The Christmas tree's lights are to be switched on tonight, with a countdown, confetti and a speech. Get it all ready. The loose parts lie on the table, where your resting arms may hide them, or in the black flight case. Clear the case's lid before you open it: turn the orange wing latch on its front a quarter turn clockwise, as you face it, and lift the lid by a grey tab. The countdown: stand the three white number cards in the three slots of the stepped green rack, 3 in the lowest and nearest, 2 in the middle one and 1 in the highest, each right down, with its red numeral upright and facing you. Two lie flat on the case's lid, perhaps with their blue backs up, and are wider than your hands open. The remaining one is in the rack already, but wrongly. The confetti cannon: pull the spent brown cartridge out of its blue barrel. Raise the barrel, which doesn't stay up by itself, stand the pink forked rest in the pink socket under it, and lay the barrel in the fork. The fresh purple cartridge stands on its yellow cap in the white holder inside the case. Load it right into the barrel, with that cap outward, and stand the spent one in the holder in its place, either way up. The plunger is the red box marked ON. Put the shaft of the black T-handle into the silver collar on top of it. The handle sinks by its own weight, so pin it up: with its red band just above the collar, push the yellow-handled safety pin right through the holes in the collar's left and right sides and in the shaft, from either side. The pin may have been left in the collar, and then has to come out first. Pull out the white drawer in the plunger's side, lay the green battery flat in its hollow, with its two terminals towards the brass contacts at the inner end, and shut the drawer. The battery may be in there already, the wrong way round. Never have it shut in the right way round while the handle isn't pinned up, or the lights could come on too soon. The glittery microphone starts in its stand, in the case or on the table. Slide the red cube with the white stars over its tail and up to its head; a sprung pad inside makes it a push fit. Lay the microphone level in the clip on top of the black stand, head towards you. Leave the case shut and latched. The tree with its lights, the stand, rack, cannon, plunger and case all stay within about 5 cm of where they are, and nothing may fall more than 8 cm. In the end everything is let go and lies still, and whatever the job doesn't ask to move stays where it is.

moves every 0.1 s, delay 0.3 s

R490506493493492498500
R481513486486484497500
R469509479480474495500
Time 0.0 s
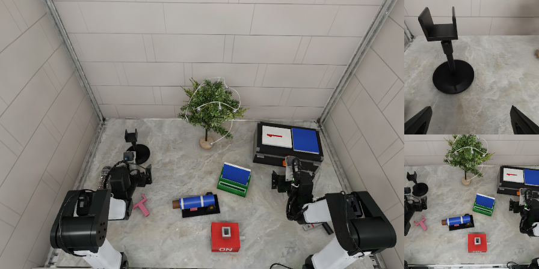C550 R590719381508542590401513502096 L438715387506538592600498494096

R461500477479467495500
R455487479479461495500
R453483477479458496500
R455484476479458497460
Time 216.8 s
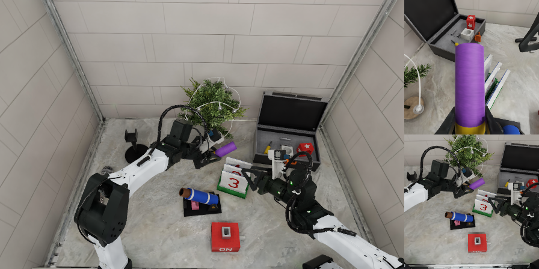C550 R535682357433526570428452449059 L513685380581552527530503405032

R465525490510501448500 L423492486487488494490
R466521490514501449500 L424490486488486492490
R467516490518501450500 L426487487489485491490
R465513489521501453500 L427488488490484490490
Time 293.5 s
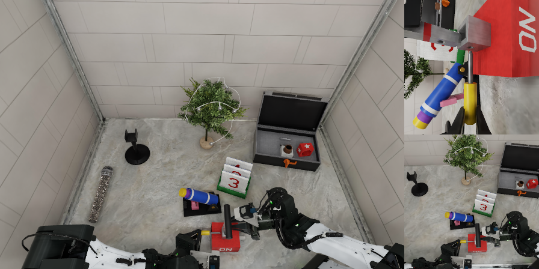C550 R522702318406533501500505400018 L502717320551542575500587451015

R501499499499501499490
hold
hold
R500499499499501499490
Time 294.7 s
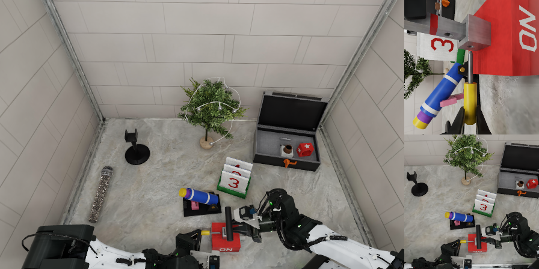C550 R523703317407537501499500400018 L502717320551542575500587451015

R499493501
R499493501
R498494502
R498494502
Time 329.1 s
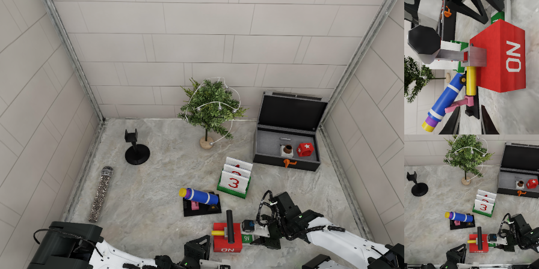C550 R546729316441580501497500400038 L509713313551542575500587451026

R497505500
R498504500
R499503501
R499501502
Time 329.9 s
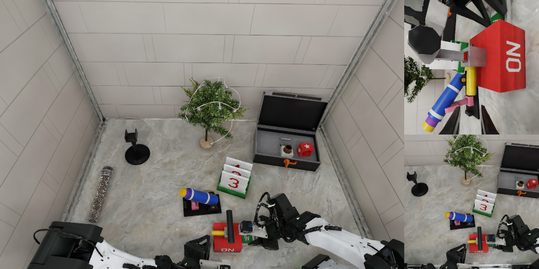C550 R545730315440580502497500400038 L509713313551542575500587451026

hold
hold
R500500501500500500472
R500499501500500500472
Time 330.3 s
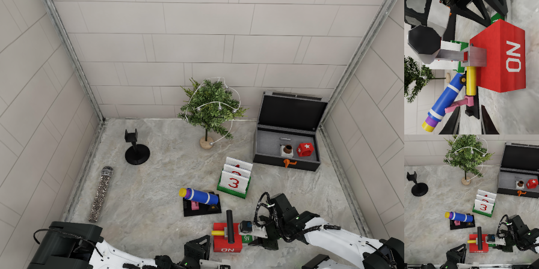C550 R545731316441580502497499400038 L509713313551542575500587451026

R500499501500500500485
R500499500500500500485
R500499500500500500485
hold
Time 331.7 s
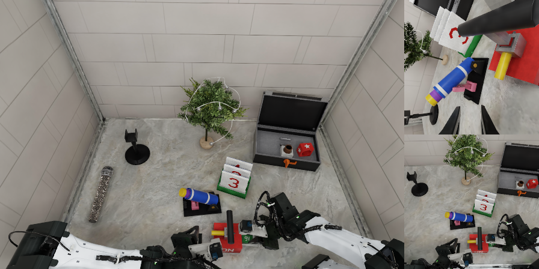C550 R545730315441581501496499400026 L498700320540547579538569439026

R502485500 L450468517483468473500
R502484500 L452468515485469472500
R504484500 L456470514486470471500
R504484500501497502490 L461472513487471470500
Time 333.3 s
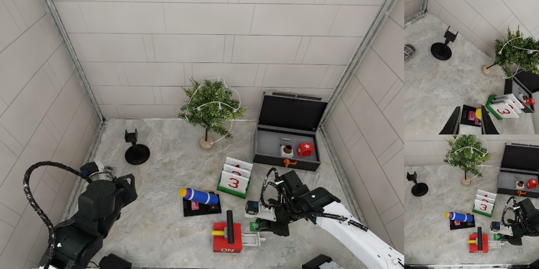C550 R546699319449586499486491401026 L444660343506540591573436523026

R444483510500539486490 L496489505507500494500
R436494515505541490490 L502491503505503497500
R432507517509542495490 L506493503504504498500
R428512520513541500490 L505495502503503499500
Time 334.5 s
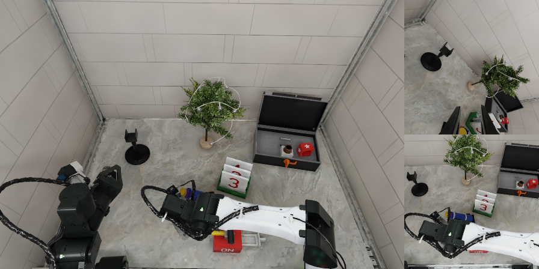C550 R485706323480591537416504445026 L439656345506528596562423519026

R465527510511515514490
R475521508509510510490
R484513508507506508490
R490511507507504506490
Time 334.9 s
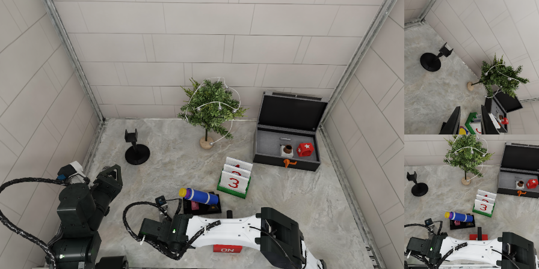C550 R472723324481585549407501463026 L439656345506528596561423518026

R495513505506503503490
R500518504505503500490
R501516503505502499490
R502511503504502499490
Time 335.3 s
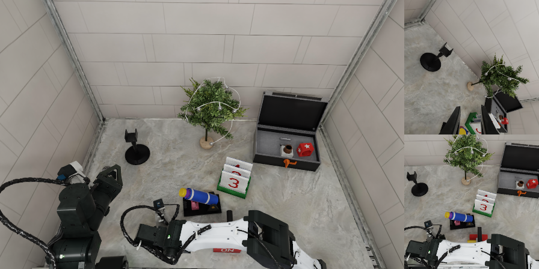C550 R468726325477582552406496466026 L439656345506528596561423518026

R501505503505502500490
R500502503505502501490
R500502503505502500490
R501503502504501500490
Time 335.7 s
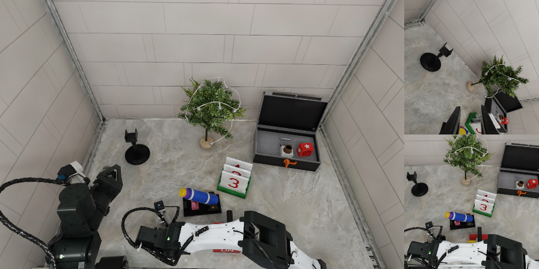C550 R468729325479583552406497466026 L439656345506528596561423518026

R501503502504501500490
R502503502
R501502502
hold
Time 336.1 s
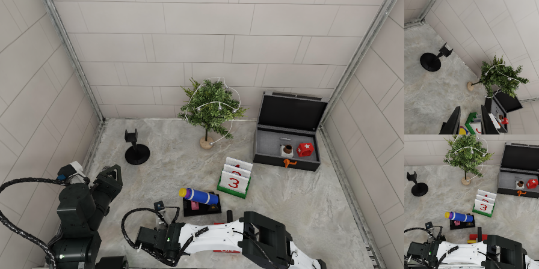C550 R468730325478581555406497467026 L439656345506528596561423518026

hold
hold
hold
R500503499
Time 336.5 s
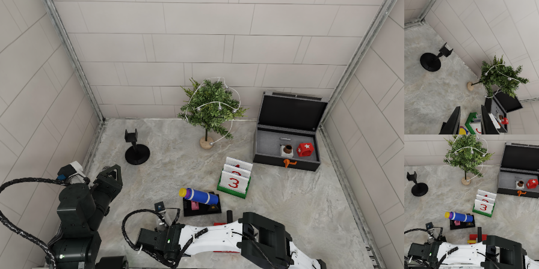C550 R468730326479580556405498467026 L439656345506528596561423518026

R500505499
R500507499
R501509499
R500506499
R500503499
hold
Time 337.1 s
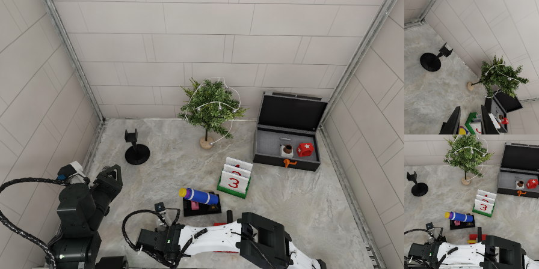C550 R469732326479580556405498468026 L439656345506528596561423518026

hold
hold
hold
R500499499499500500517
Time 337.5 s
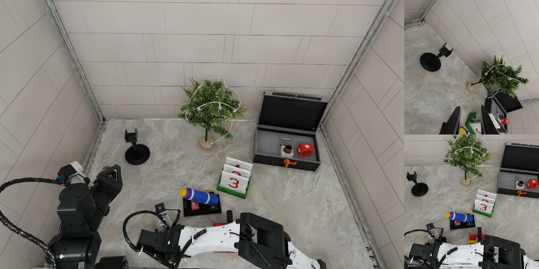C550 R469733326479580556405498468026 L439656345506528596561423518026

R499499499499500500517
R499499499499500500514
hold
hold
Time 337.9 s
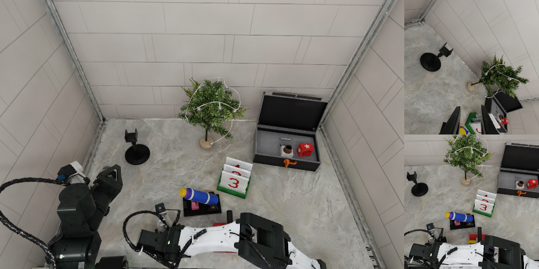C550 R469733326479580556405498468041 L439656345506528596561423518026

hold
R505491493499500498500
R510483487499500497500
R514471479497497496500 L500501500
R515458475496494495500 L499501500499500500500
R526441486490486493500 L505513504493502500524
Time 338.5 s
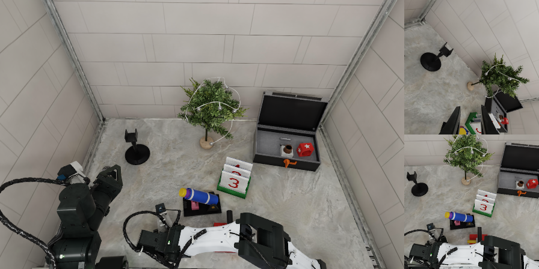C550 R470733325481581556405500468042 L439656345506528596561423519026

R536432498484480490500 L510523509488504500524
R548431510480474489500 L519543514479508500514
R560439519478472487500 L525557517472510501500
R567451519478470488500 L530568512467511503500
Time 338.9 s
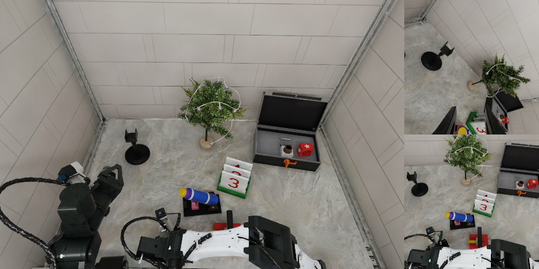C550 R475722318482586548409504458042 L441658346508532594562424520048

R570461511477468490500 L532573505465512505500
R571466505477466494500 L532574493463512508500
R572468502477466499500 L530574484462512510500
R573471501479468505500 L527570473462513514500
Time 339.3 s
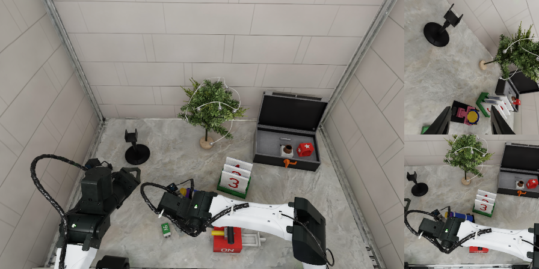C550 R493704328482595527420502440042 L452678350521561577568435533049

R572474500481469510500 L523566465462514516500
R571479499484471516500 L519557459465515518500
R568482500487473520500 L516549458467515519500
R566490502493478525500 L511543463473513519500
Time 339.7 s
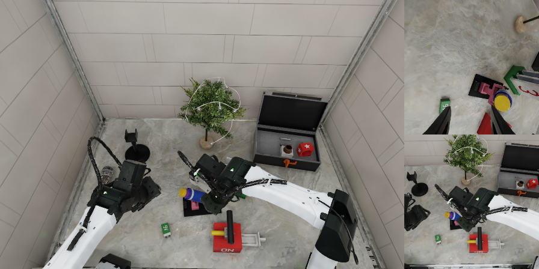C550 R517695334478598504435489425042 L463703343521589540582462542049

R563495504497481529500 L507539469477511517500
R561503506505486531500 L501531480485506513500
R558507511513490533500 L497526488491503510500
R556515513522494531500 L494516493496501507500
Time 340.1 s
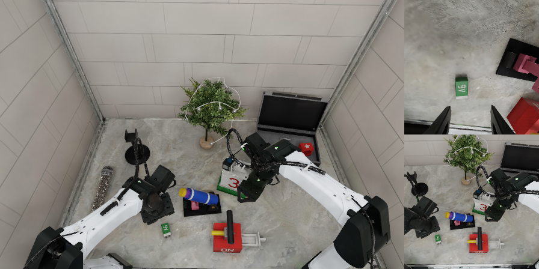C550 R543694339463593491448472420042 L470719331508599508594490533049

R554518517530497528500 L494509495497500505500
R553523518538499522500 L494504497498499504500
R553525519544502517500 L494503497498499504500
R553527515547503509500 L494503497498499504500
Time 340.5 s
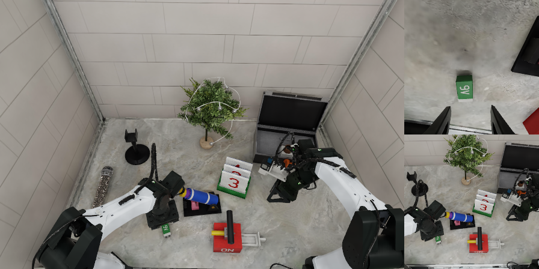C550 R565702342445583499451466419042 L470724329503600502595496530049

R554528513549505502500 L494503496498499504500
R546524508545505497500 L494503496498500504500
R539520503540505493500 L495502496498500503500
R525512500530504495500 L496501496498500502500
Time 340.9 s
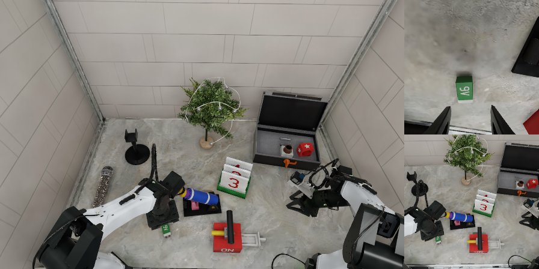C550 R588718342438571533443488419042 L470725329502600502595497531049

R515508497522503498500 L497500496
R505500500515501500500 L498500498
R499495502511499502500
R495492503509499503500
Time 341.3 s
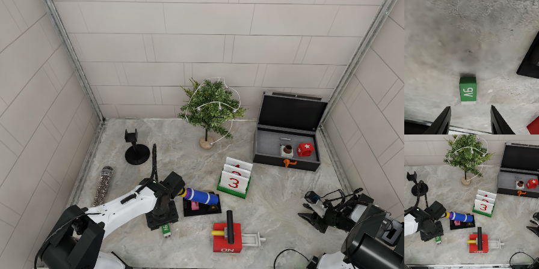C550 R599727340448565555436513424042 L469725328500600500595500531049

R494492502507499504500
R493492500506499505500
R493492499505499505500
R493493499504499504500
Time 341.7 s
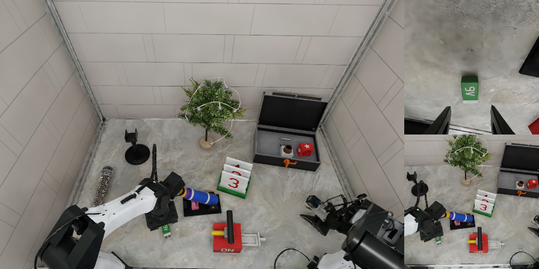C550 R600728341450564559437519425042 L469725328500600500595500531049

R495494499503500504500
R496496499502500502500
R498497500
R499498500
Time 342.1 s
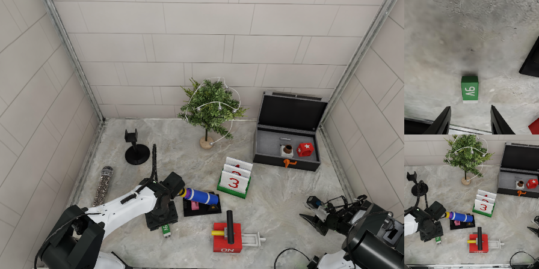C550 R599727341447560560437519425042 L469725328500600500595500531049

hold
hold
hold
hold
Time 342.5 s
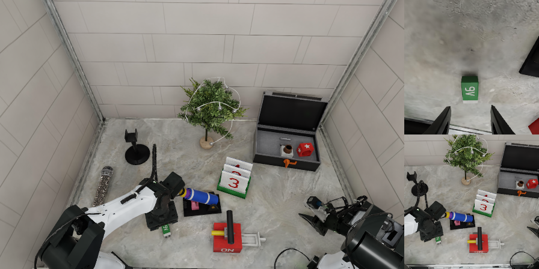C550 R598726341447558562436521426042 L469725328500600500595500531049

L502507501501499499500
L504513502
L503518501
L503520502
L503516502502498499500
L504512503
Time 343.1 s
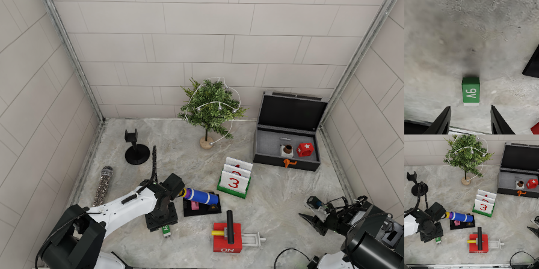C550 R598726341447558561436520426042 L468728327499600499595501531049

L505508504502498498500
L504507505
L503508503
L502509502500499500500
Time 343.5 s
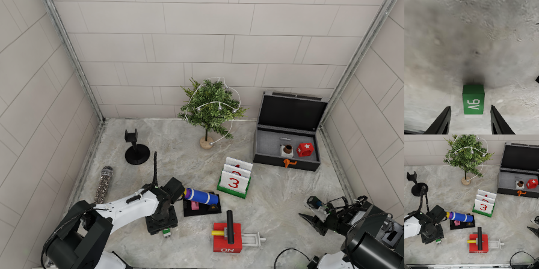C550 R598726341447558561436520426042 L468733327499600499595501531049

L502506501
L502504502
L502501502
L502501502
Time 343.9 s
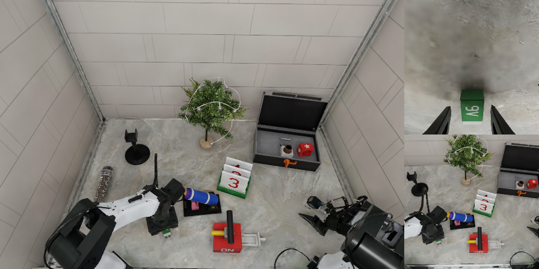C550 R598726341447558561436520426042 L468735327499600498595502531049

L502501502
L502501502
hold
hold
hold
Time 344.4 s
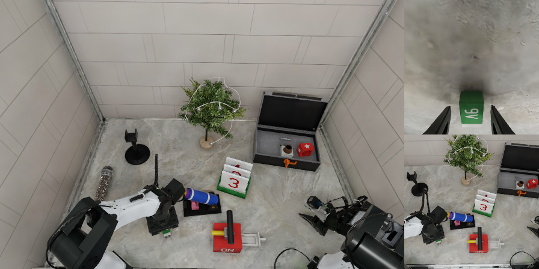C550 R599726341447558561436520426042 L468735327499600499595501532049

hold
hold
hold
L499500499500500500461
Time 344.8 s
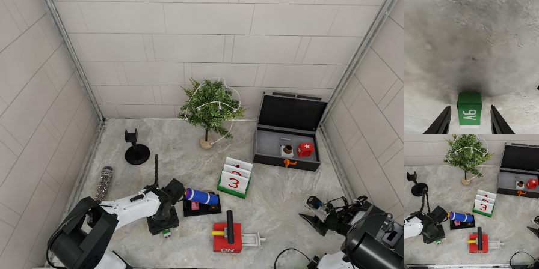C550 R599726340447559561436520426042 L469735327500600499595501532049

L499500499500500500461
L500500500500500500477
L500500500500500500485
L500500500500500500485
L500500500500500500485
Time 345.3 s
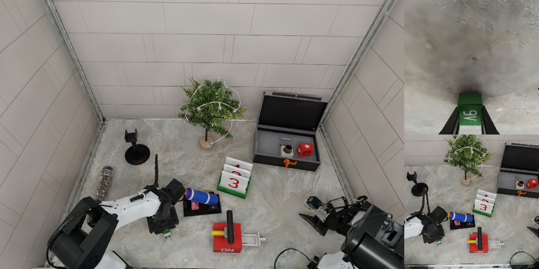C550 R599726340447559561436520426042 L469735327499600499595501532026

L498496497
L496491495498500501490
L495483493497500502490
L495474492497501502490
L500460494498504501490
L504451495498507499490
L514439493497517498490
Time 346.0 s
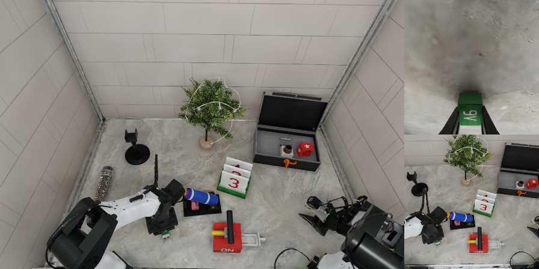C550 R599726340447559561436520426042 L467733325497600496595504532026

L521432490496525497490
L532428488496534496490
L536429487497537494490
L540434486497540494490
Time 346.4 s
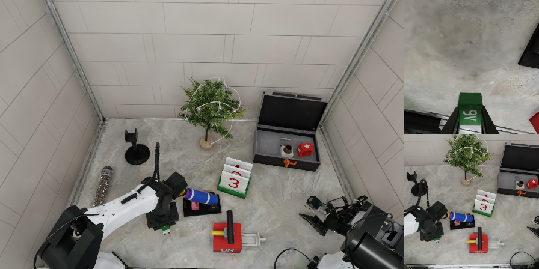C550 R599726340447559561436520426042 L472718326499600498598501521026

L543439487497542495490
L550446489500545495490
L555450492502546494490
L561462493505547494490
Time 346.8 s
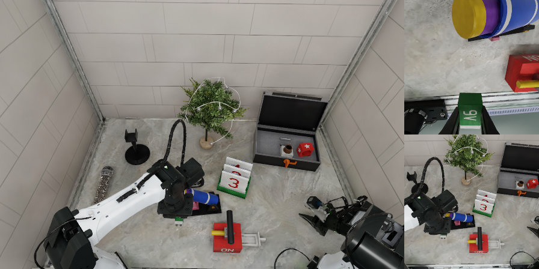C550 R599726340447559561436520426042 L488696326507600499598493483026

L565471496508547494490
L570488496511547496490
L574498498513546496490
L573514498515544498490
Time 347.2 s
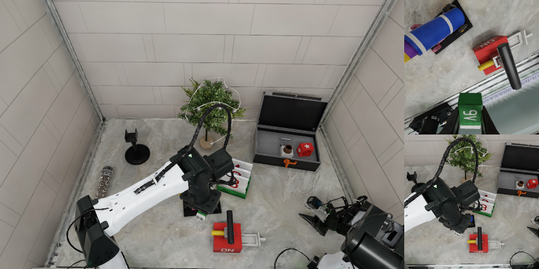C550 R599726340447559561436520426042 L510683325514599500580489441026

L571524500518541499490
L567535500519538500490
L565541501520536499490
L556548502519532499490
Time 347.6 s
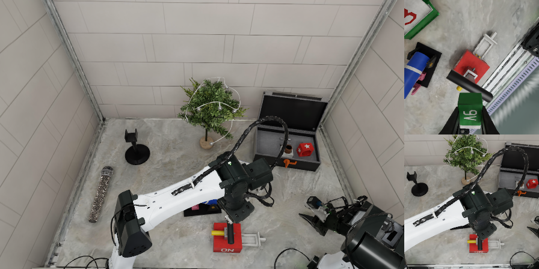C550 R599726340447559561436520426042 L532688321514599503546496411026

L547552504518529499490
L531551505514523500490
L520549506511518501490
L511537507508511499490
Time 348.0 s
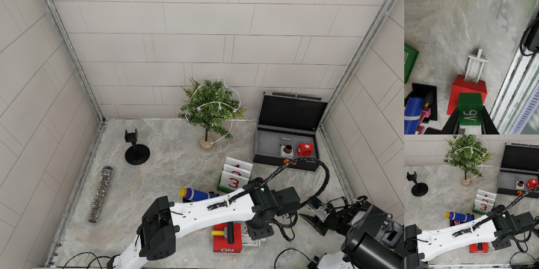C550 R599726340447559561436520426042 L547706317513598513514511402026

L506526507506507498490
L504516507504504497490
L503509506503502496490
L504505506503502495490
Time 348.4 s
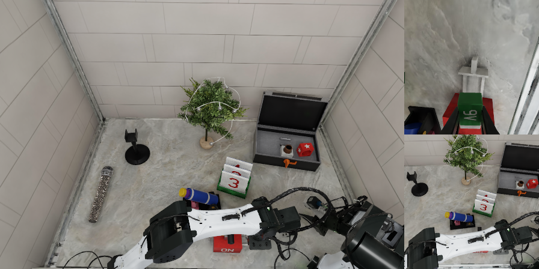C550 R599726340447559561436520426042 L547722317509598517500517402026

L505502506502501496490
L507497506502501495490
L508495505502501495490
L507495504502502496490
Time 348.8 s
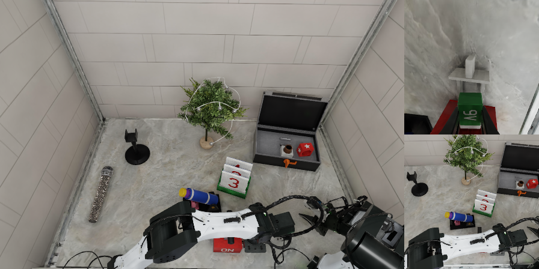C550 R599726340447559561436520426042 L545728317507598518498518402026

L506493504502502496490
L507491505502501496490
L506491505502501496490
L506491505502501497490
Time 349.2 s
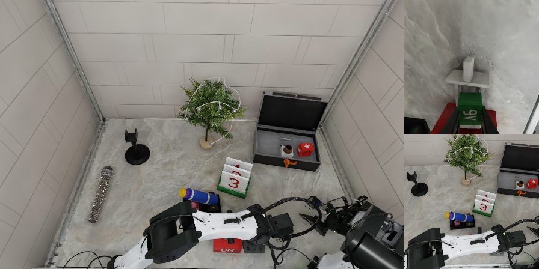C550 R599726340447559561436520426042 L546729317509598518498518402026

L506491505502501497490
L505491504502501497490
L505491503501501497490
L505492503501501497490
